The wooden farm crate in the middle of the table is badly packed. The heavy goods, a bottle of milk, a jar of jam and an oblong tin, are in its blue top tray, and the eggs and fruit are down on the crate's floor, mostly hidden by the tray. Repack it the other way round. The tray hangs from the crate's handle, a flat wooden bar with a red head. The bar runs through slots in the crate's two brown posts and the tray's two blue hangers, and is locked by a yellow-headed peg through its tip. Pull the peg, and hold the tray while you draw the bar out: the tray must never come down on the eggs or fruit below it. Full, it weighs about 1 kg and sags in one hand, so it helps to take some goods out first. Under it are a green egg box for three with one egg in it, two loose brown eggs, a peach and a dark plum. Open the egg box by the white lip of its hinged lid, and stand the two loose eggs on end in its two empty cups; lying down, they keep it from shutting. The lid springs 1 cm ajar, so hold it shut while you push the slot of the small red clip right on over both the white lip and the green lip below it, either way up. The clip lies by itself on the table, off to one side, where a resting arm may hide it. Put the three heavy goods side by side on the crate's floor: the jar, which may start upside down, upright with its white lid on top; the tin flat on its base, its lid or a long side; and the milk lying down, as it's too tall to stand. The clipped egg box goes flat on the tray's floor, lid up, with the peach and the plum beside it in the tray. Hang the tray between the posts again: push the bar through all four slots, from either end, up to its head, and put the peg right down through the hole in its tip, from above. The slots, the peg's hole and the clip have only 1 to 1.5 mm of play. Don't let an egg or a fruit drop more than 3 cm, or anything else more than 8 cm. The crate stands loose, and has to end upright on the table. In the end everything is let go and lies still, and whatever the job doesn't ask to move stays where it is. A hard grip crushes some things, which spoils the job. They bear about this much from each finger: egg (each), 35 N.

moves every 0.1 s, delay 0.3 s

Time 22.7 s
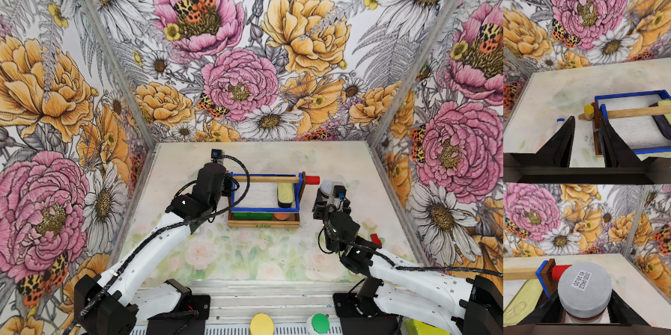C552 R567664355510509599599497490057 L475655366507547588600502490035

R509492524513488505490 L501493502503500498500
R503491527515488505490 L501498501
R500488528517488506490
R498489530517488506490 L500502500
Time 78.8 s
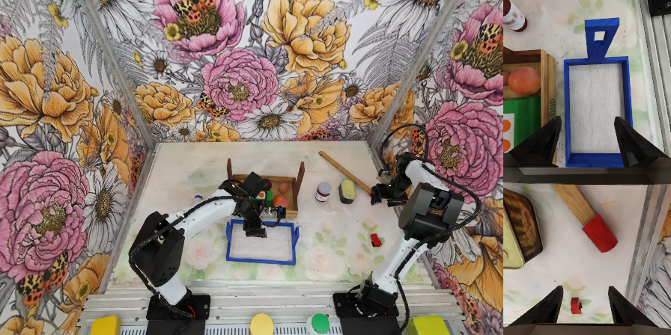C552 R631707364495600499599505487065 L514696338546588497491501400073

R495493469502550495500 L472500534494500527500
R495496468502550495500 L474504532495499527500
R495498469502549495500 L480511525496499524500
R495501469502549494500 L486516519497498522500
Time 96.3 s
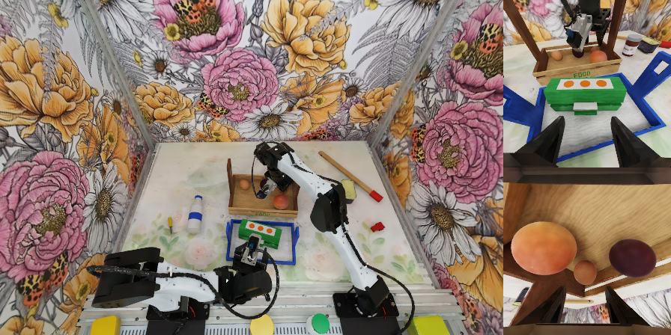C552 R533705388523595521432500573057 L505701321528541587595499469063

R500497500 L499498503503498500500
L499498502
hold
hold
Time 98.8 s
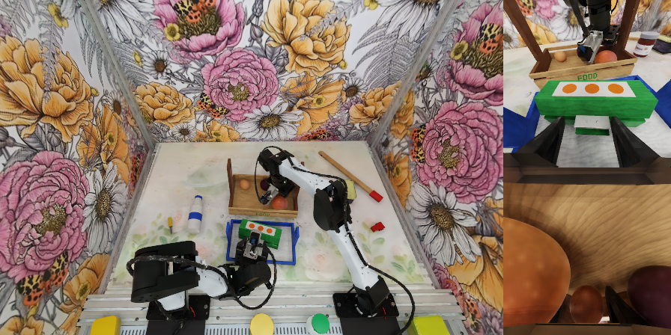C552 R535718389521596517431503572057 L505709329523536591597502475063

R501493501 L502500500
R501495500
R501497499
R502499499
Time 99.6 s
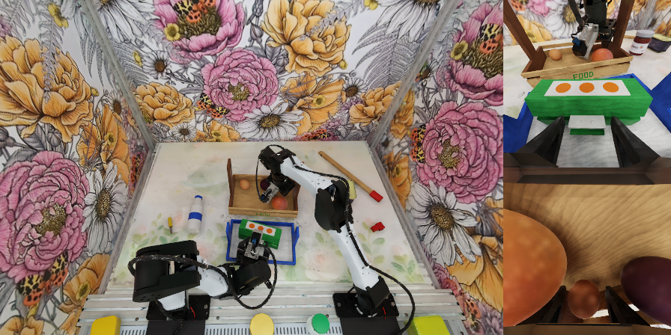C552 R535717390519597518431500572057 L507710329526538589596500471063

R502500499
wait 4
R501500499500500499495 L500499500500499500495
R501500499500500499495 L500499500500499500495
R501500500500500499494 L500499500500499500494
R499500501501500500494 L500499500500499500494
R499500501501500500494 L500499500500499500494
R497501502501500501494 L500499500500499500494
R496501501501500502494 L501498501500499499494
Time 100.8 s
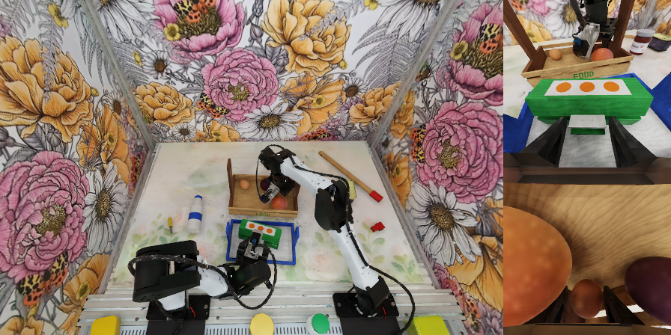C552 R536716389520596517431502572050 L507710329526538589596501471056

R496501501501500502494 L501497501501499499494
R496501501500500502494 L502497501501500499494
R496500501500500502494 L502497501501500499494
R496500501500500502495 L501497501501500499494
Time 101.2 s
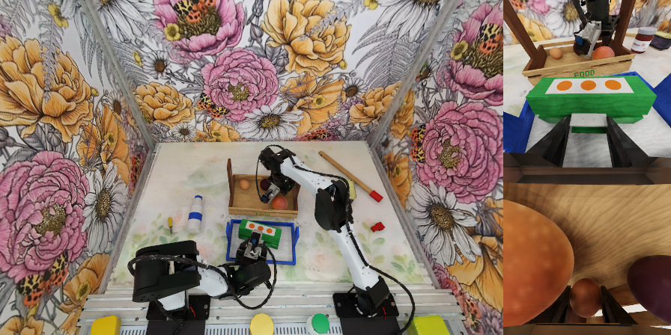C552 R536716389522596518431502572042 L506710329526538589596501472048

R496500501500500502495 L501498501501500499495
R496500501501500502507 L501498501501500499495
R497500502 L501498501501500499507
R497500501 L501498500
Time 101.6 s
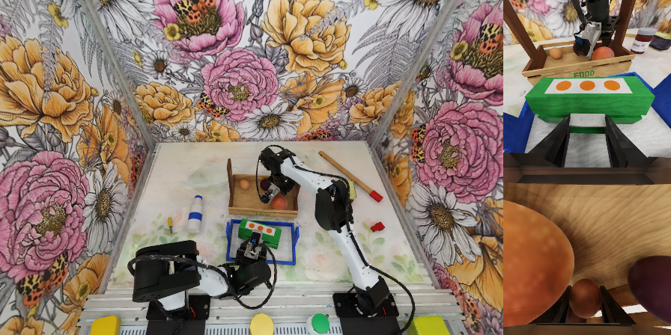C552 R536717389522596518431502572041 L506710329526538589596501472046

R498500500 L501498500
L501498501
L500498501
hold
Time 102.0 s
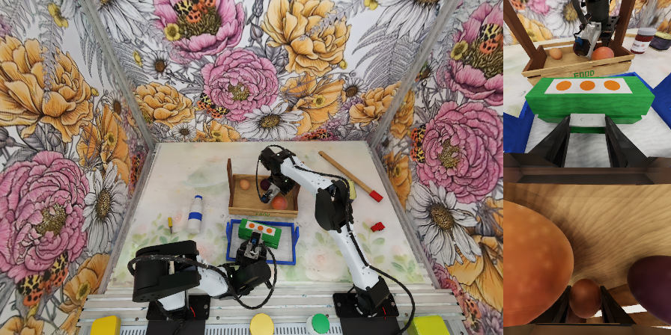C552 R536717389521596518431502572041 L506710329526538589596501472046

hold
hold
hold
hold
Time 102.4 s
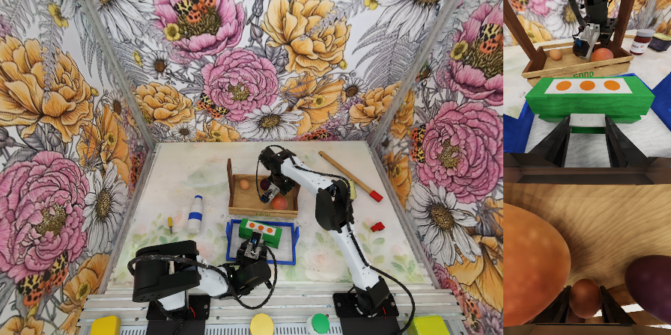C552 R536717390520596519431501572041 L507710329526538589596501471046

R498490497
R495479495
R493469494
R493462494
R490466486498502501500
R488472477496503502500
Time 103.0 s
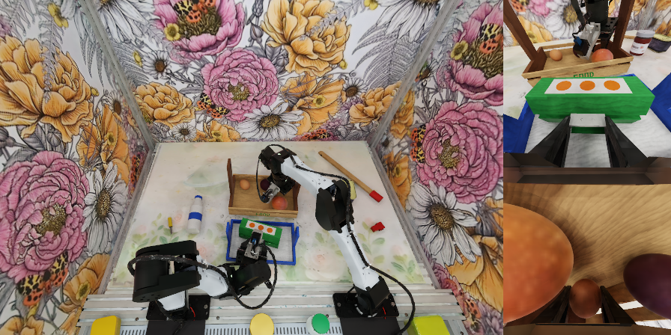C552 R535714389519596519431500572041 L507709329526537589596501472046

R490481467495507504500
R493486459495511505500
R501483454500516510500
R504475457508521515500
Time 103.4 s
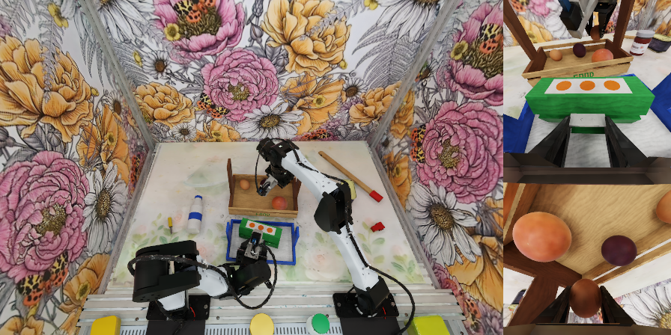C552 R531701387515596521432494573041 L507709329526537589596501472046

R510475465513525518500
R511477477514528520500
R513484485513529521500
R517490486509529521500
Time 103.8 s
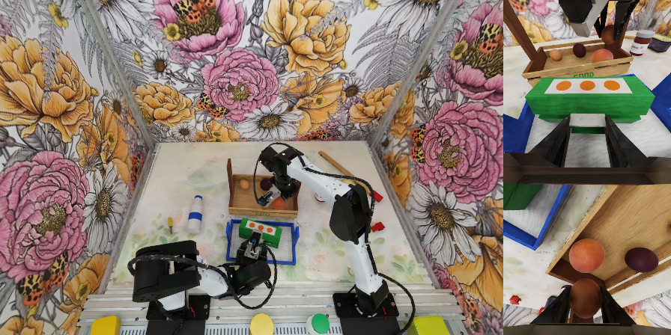C552 R535697369513598515443495582041 L507709329526537589596501472046

R522488485508527522500
R526481486508525525500
R521478489510523527500 L501497501492497502500
R515478492510521528500 L503493503485495504500
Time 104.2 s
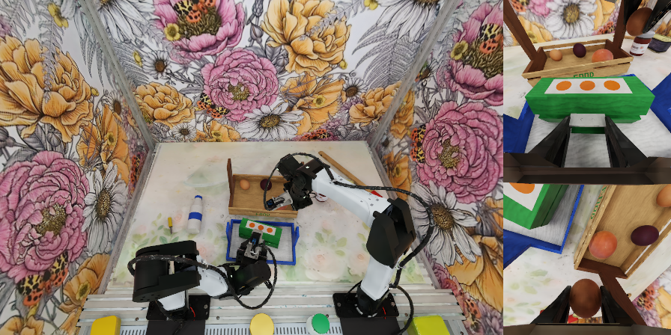C552 R543692358501597523468478592041 L507709329526537589596501472046

R505483497511520527500 L505489505479494506500
R500488501510519526500 L505490505474494507500
R496489504511520526500 L501497502471495510500
R495487507512521526500 L497501500470495511500
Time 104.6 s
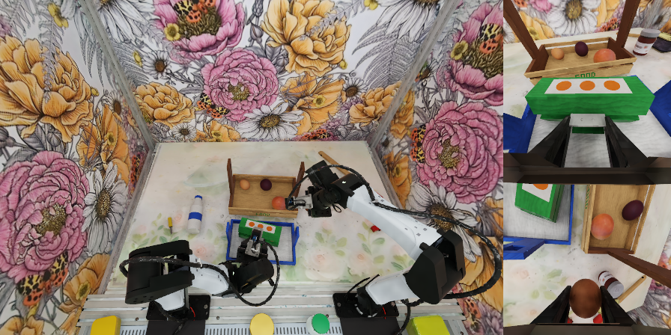C552 R553686351487594532494467594041 L507708330523541588597500475046

R493485508513522527500 L496502499469495510500
R493482510513522527500 L495503499469495510500
R493481512513523527500 L495504500468495509500
R493479513514523527500 L495503499468496509500
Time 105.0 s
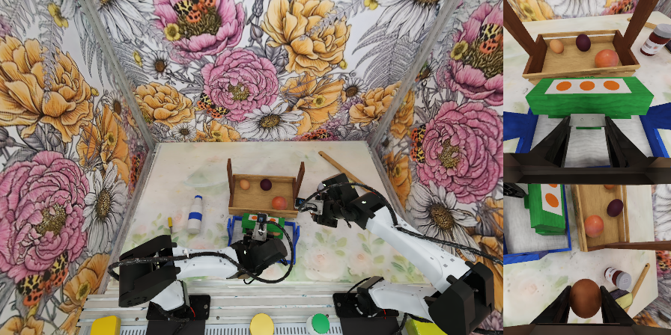C552 R557684346473585545523461589041 L510701334515561578599496484046

R494479513515524527500 L495503498467496508500
R494478512516524527500 L494502498467497507500
R495476513516525527500 L494502497466498506500
R496474515516526527500 L493501496466500505500
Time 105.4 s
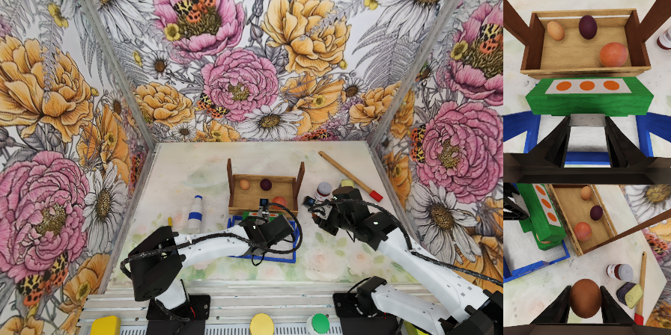C552 R557683344467575557546461579041 L511699338508578563600497492046

R497472516517527528500 L493500495466502505500
R499471516517527528500 L493500494466503505500
R501470516517528529500 L493500494465504504500
R503468516517529529500 L493500493465505504500
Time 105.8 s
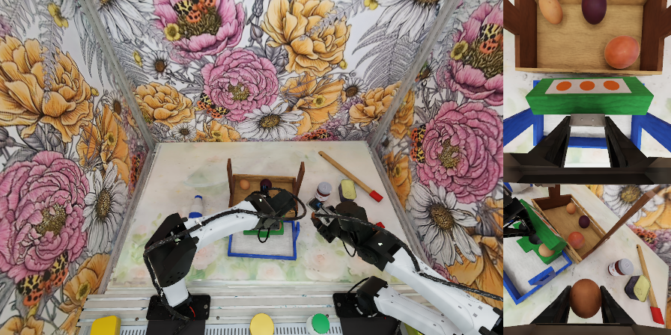C552 R557682341465561572570466563041 L512698343503593537600498499046

R504468516517528529500 L493499491466505503500
R506469516517526529500 L493499488467505503500
R507470516516524526500 L493499485470504502500
R507470514515521524500 L493501484472504502500
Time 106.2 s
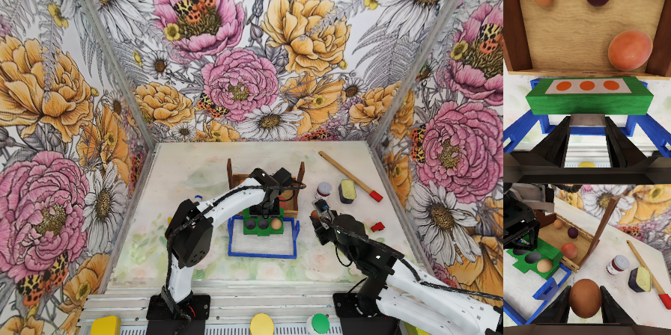C552 R556681341471547584587476543041 L512697348501599512600499500046

R504471512513516520500 L494502483477503502500
R503475511510513516500 L495503482480503502500
R501480510508509512500 L495504482484503502500
R500483508507507509500 L495505481486503502500
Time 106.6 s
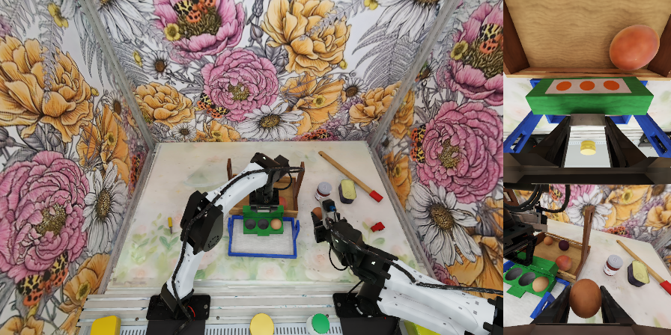C552 R558678343480534592596489525041 L512696351501600493600499499046

R498485507506505508500 L495505481487503502500
R498486507505504507500 L495505481487502502500
R498487506505503506500 L495505481487502502500
R498488504504502505500 L495505482488502502500
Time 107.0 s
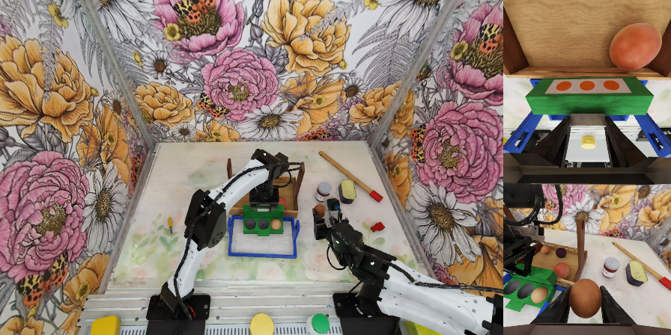C552 R559676344483530594598494519041 L512695351501599489600499498046

R499489503503501504500 L495505483489501502500
R499492502502501502500 L495504484490500502500
R498495501 L496502488493499502500
R499497500 L495498491496499502500
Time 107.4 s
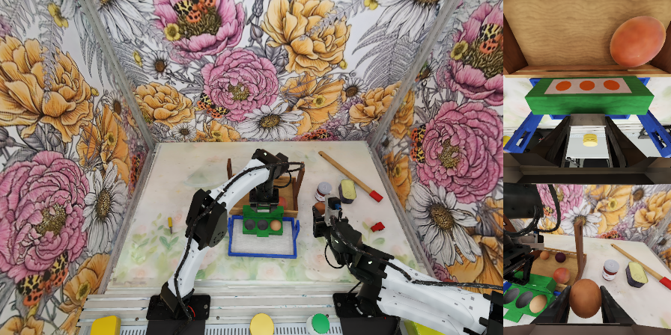C552 R559674345486526596599498515041 L511696350501599485600499496046

R498497500 L495498492497499502500
R499496500 L495498492497499502500
R499496500 L495498492497499502500
R499496500 L495498493497499502500
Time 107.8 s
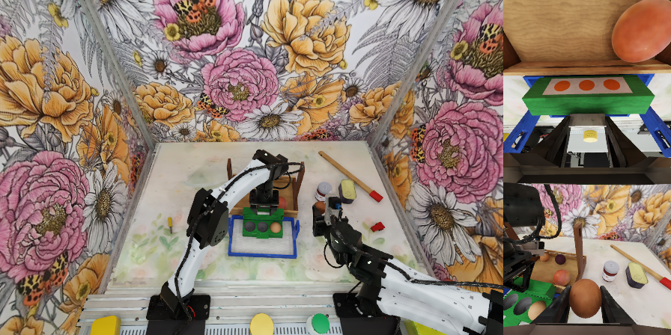C552 R559674346486525596599499514041 L512697349501598481600498495046

R499497500 L495498493497499502500
L495498493497499502500
L495498493497499502500
L495498493497499502500
L495498493497499502500
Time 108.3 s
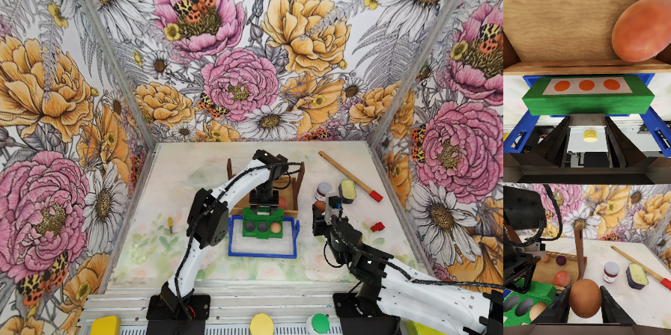C552 R558672346486524596599499515041 L512697349501598481600498495046

L495498493497499502500
L495498493497499502500
L495498494497500502500
L495498494498500502500
L495498494498500502500
L495498495498500502500
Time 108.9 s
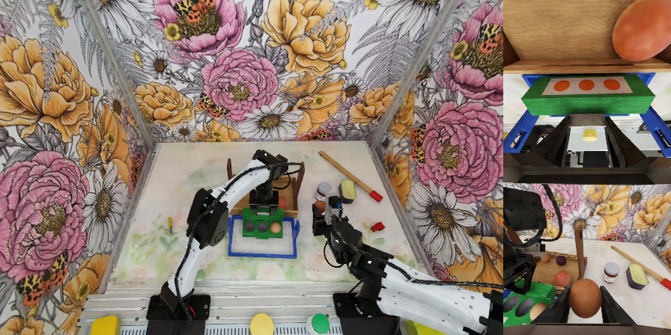C552 R558672346486524596599499515041 L512697348501598480600498496046

L495498496498500503500
L495498496498500502500
L495498496498500502500
L495498496498501502500
L496498496
L496498497
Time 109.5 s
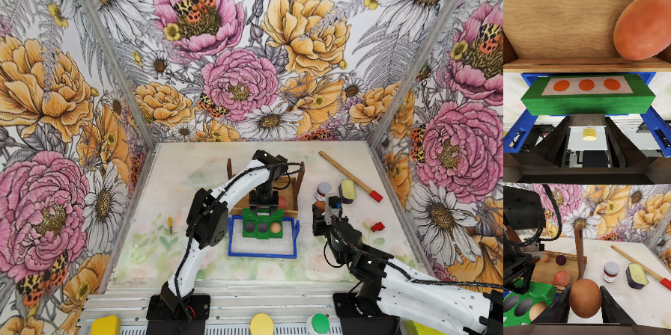C552 R558673346486524596599499515041 L512697348501598480600498497046

L496499499
L496499500
L496499499
L496499499
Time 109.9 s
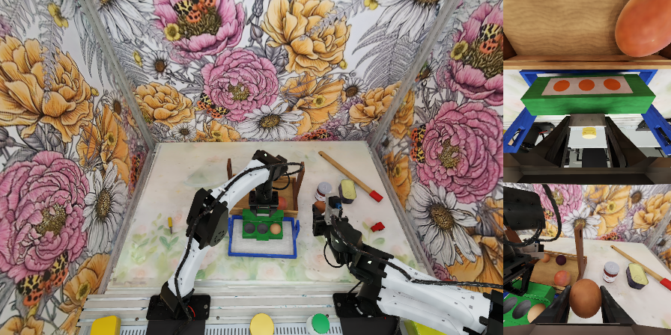C552 R558673346486524596599499515041 L511697347501597478600498497046

L496499499
L496499499
L496499499
L497499499
L497499499
L497498503501500501500
L498497506
L498499507
L498502507
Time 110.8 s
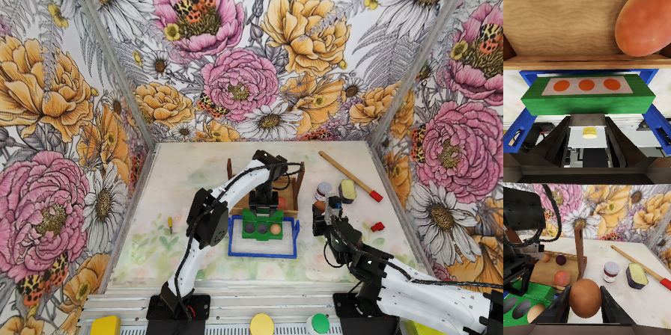C552 R558673346486524596599499515041 L511697347501597477600498496046

L496502504
L497501503
L497501503501499500517
L497501503501499500517
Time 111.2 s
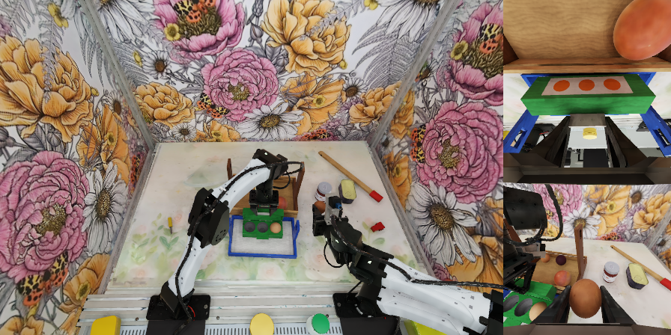C552 R558673346486524596599499515041 L512697348501598478600498496046

L497501503501499501511
L498501502
L498501501
L499501501
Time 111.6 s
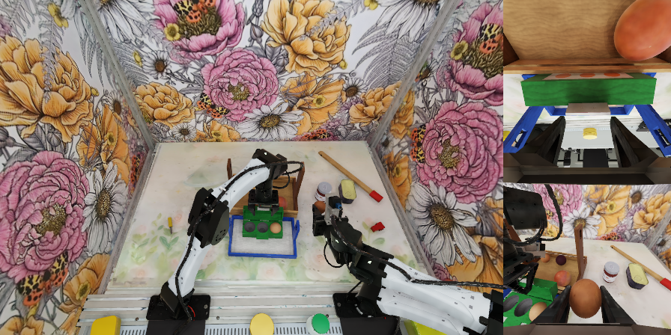C552 R558673346486524596599499515041 L511697348501598478600498496061

R483501498499501501500
R465502497499503501500
R452503496499505503500 L500489497502501498500
R451507498498509503500 L501477493504501496500
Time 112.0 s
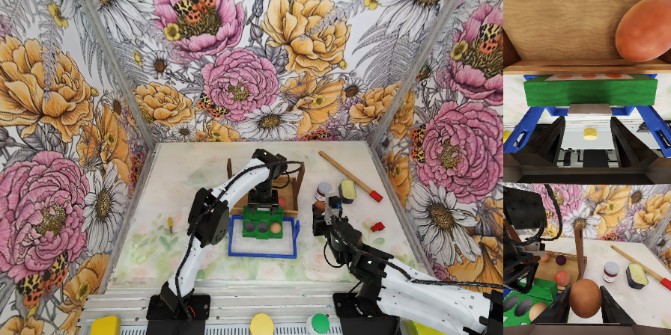C552 R558672345486524596599499515041 L511697349501598478600499496062

R458509499500512506500 L495472505507507494495
R462507500502513508500 L490467518511513491495
R466518500502512507500 L487472531513523491500
R468527501502511506500 L485477540515530492500
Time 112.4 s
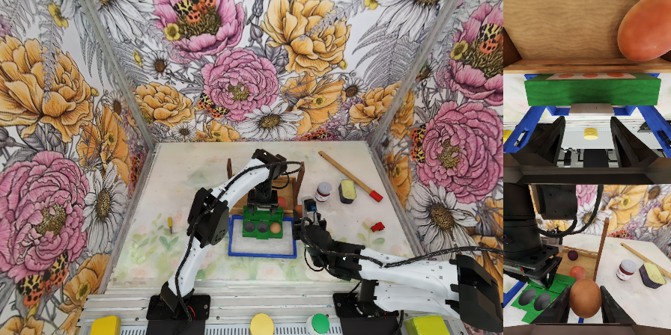C552 R540676343486529595599495516041 L510696348501598479600499496061

R470532503502510506500 L489483538515536495500
R470533504502510507500 L493490532514540499500
R474532506502509507500 L497498527512541502500
R477532507502509506500 L498504525510542505500
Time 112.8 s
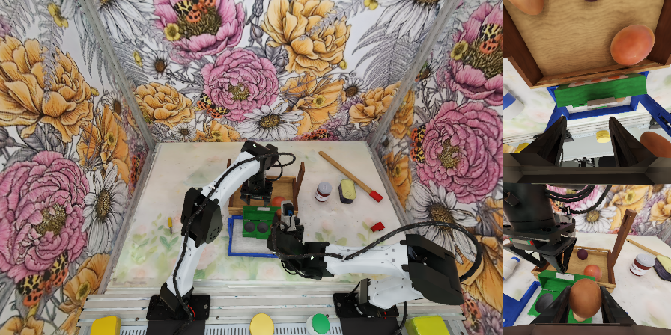C552 R527681343491529595599498510041 L506691355504599487598493482058

R484528508502508505500 L499508524509542507500
R489525508501508503500 L500507525509542507500
R496517505501506502500 L500505524509542507500
R500512504501505501500 L502504525510542507500
